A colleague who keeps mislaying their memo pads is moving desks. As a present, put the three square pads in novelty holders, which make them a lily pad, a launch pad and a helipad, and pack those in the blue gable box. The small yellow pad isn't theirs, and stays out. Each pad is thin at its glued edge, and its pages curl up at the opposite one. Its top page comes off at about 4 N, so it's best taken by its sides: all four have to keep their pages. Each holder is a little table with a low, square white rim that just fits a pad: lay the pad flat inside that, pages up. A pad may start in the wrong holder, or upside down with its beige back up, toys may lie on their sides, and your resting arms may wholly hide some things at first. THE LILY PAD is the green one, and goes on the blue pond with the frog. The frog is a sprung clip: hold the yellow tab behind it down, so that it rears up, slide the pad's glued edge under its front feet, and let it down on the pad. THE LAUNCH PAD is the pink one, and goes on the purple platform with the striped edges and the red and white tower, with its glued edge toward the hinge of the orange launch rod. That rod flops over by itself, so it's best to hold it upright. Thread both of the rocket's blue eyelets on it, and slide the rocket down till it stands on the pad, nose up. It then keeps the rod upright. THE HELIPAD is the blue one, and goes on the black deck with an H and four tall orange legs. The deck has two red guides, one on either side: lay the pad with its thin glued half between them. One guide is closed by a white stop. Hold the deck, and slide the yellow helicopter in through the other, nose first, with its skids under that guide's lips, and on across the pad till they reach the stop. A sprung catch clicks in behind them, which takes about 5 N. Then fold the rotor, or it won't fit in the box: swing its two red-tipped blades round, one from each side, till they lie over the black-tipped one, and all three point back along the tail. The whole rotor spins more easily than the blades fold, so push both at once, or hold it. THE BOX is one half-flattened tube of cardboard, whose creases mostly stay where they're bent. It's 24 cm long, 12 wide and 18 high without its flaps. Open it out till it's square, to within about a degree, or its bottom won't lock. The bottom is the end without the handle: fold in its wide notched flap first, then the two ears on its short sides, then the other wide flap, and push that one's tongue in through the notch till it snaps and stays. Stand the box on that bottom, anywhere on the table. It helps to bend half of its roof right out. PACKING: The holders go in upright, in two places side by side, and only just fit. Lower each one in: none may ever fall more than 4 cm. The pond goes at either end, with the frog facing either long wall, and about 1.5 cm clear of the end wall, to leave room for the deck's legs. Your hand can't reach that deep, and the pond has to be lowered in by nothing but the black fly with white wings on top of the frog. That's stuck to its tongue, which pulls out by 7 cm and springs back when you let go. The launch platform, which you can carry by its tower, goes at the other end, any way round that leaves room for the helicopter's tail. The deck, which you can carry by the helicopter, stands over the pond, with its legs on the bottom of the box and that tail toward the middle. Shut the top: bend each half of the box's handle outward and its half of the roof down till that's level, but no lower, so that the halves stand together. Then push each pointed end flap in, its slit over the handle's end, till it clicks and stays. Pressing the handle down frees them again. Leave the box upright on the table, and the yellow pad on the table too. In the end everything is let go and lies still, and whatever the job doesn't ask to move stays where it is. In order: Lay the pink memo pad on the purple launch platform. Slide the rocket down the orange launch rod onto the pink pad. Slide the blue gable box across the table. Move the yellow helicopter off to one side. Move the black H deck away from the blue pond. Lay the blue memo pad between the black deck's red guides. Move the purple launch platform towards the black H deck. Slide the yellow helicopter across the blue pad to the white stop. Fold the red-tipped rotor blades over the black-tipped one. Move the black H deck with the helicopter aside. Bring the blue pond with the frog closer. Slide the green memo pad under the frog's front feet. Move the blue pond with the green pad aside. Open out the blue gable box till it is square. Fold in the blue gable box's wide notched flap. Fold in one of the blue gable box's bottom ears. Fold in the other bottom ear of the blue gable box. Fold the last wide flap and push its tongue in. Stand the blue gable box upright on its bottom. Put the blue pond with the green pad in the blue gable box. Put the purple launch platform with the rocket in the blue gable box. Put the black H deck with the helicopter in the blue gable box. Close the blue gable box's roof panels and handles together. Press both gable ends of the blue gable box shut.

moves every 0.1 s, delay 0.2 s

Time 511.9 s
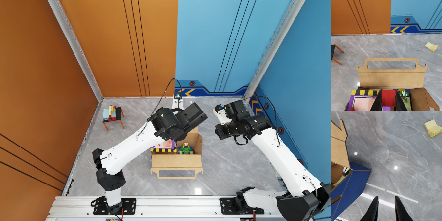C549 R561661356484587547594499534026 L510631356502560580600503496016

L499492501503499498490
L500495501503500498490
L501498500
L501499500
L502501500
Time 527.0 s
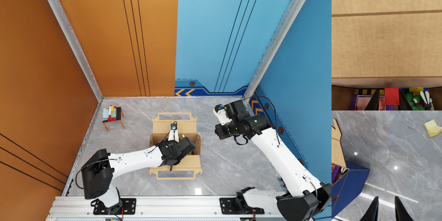C549 R561661356484587547594499534026 L507679356501559580600504496026

L501454496
L496452493
L494449491498499500500
L482456498496498500510
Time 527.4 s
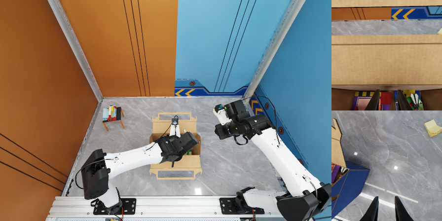C549 R561661356484587547594499534026 L509669357502558581600502496026

L470465505494496500509
L462478509491496502506
L458487514491497502505
L461490514492500500505
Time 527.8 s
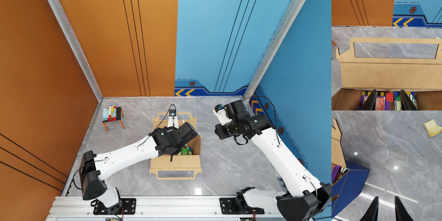C549 R561661356484587547594499534026 L505655358500559581600500500035

L462494513493501500500
L475497507494503499500
L477502507494504500500
L475505510494504500500
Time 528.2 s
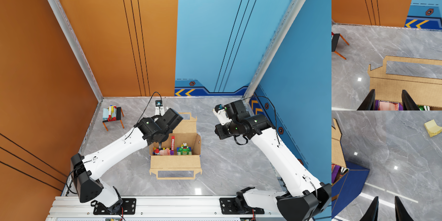C549 R561661356484587547594499534026 L490651365495563577600500507039

L469505514494504500500
L478500512497503498500
L481498512498504497507
L480499514498505497507
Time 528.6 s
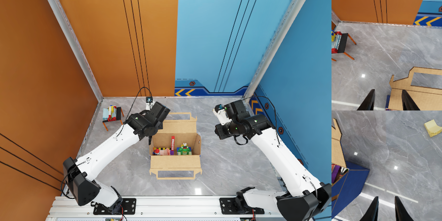C549 R561661356484587547594499534026 L479652370492567573600503509039

L473501518497504497500
L480500514498504497500
L483499513499505497500
L482499515499506497500
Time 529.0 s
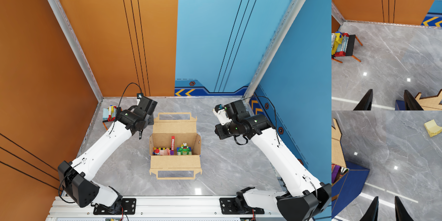C549 R561661356484587547594499534026 L468653375490570571599503511045

L475499519499505497500
L481498515500504497500
L484499516500505497506
L483500519500505497506
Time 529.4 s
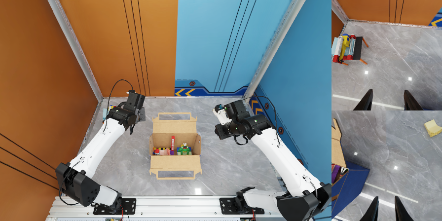C549 R561661356484587547594499534026 L457653380490572569599503512045

L476501523499505497500
L482501521500504497500
L485500523500505497500
L484497525501505496500
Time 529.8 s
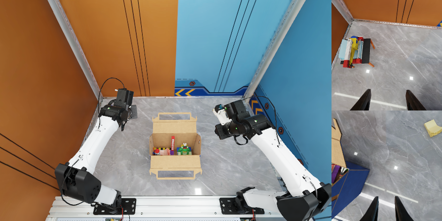C549 R561661356484587547594499534026 L447655383489574567599503513051

L478496529502505496500
L482496523502504497500
L484498523502505497505
L482498525502505497505
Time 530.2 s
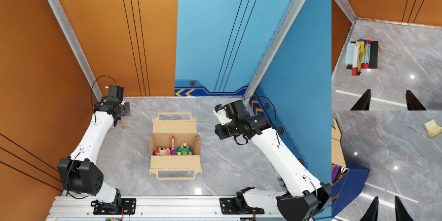C549 R561661356484587547594499534026 L437657389489576564599503514051

L476499529502504497500
L481499525502503497500
L482501524501504497500
L481502525501504497500
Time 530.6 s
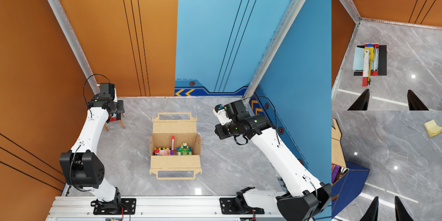C549 R561661356484587547594499534026 L428659394488577563599503515055

L478503527501503497500
L481505522500502497500
L488509518499503497500
L494509515499503497500
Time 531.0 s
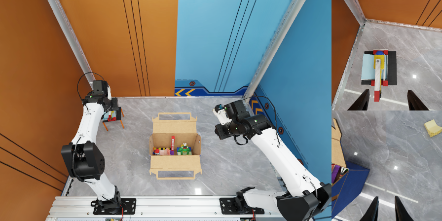C549 R561661356484587547594499534026 L419661400488578561599503516055

L496510513499502497500
L495510512499502497500
L497508511499502497500
L498504511500502497500
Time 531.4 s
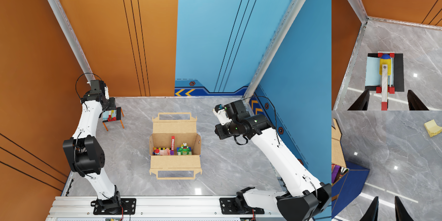C549 R561661356484587547594499534026 L415665403487580559599503517055

L499503510500502497500
L500504509500502496500
L499506509500501496500
L499507508500501496500
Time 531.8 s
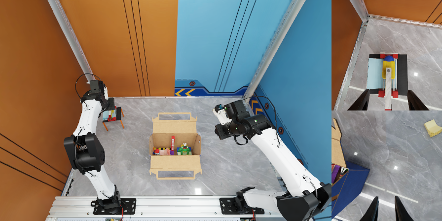C549 R561661356484587547594499534026 L412667404487581557598504517055

L501505508500501497500
L503502508501502497500
L503499507501502497500
L504498507502502497500
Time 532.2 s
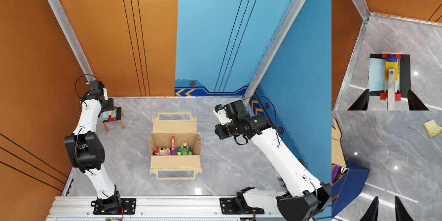C549 R561661356484587547594499534026 L411669405487582556598503518055

L504499507502502497500
L504500506501502497500
L504500506501502497500
L504500506501502497500
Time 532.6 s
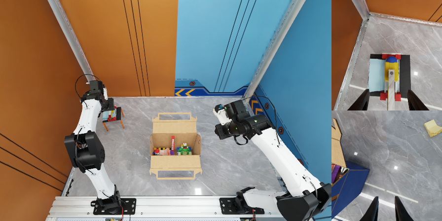C549 R561661356484587547594499534026 L411669405487582556598503518055

L504500506501502497500
L504500506501502497500
L503500505501502497500
L502500504
L501500502
hold
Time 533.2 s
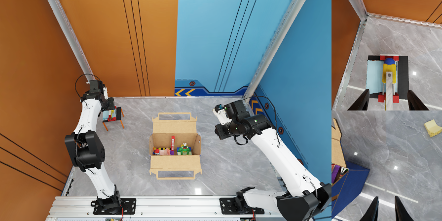C549 R561661356484587547594499534026 L412669406489582556599501517055

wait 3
L500505503
L499511505
L499516506
L498520507
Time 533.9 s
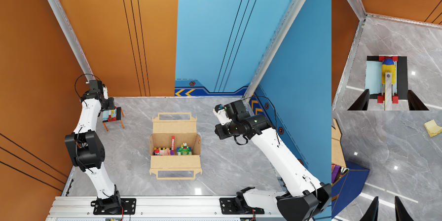C549 R561661356484587547594499534026 L412670407490582556599500516055

L498523506
L498522506
L499520506
L499517506
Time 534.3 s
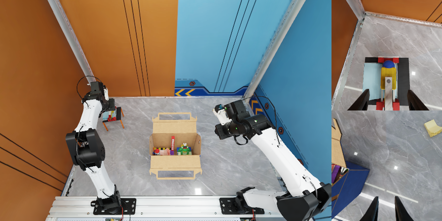C549 R561661356484587547594499534026 L412674408491582556599500516055

L500514505
L500514504
L500514503
L500514502
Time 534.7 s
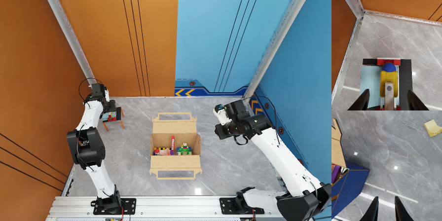C549 R561661356484587547594499534026 L411677410490582557599500516055

L500515502
L500515502
L500513501
L500510501
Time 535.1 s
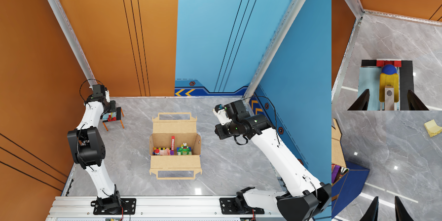C549 R561661356484587547594499534026 L411679410490582557599500516055

L500508500
L501508500
L500508500
L501508500
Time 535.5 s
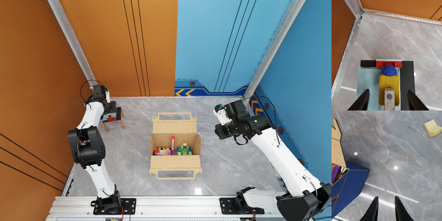C549 R561661356484587547594499534026 L411680411490582557599500516055

L501508499
L501508499
L501508499
L501508499
L501508499
L501507499
L501504500
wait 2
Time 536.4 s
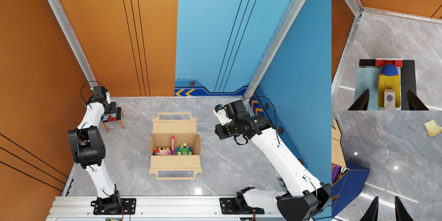C549 R561661356484587547594499534026 L411682410491582557599500516055

hold
hold
L500501500499500500494
L500501500499500500494
L500501500499500500488
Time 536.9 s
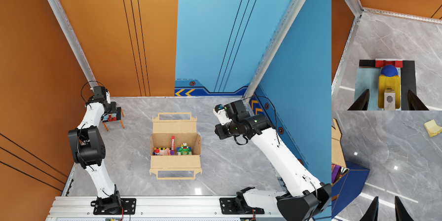C549 R561661356484587547594499534026 L411682411490582557599500516054

L500499500500500500488
L500497500500500501488
L500497500500500501488
L500497500500500501488
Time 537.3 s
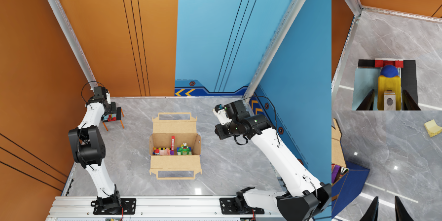C549 R561661356484587547594499534026 L411683411491582556599500516039

L500497499500499501488
L500497499500499500488
L499497499500499500494
L499497499500499500494
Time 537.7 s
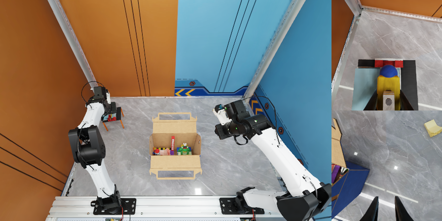C549 R561661356484587547594499534026 L411683411491582556599500516028

L500497499500499500494
L500497500500500500504
L499497499
L499497499
L500497499
L500497500
L500497500
L500497499
L500497500
L500497500
L500497500
L500497500
L500497499
L500485499
L500473499
L505458493502502500500
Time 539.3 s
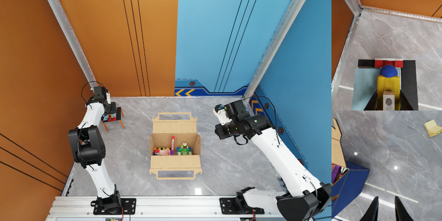C549 R561661356484587547594499534026 L411683411491582556599500516028

L509447486503504500500
L513442477504507500500
L516430471506509500500
L518420469509510500500
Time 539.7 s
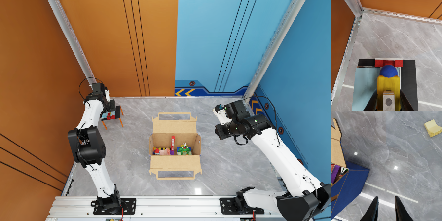C549 R561661356484587547594499534026 L412677409492584554599500515028

L515434477510508500500
L515439476509508500500
L517445472507509499500
L520440469506511499500
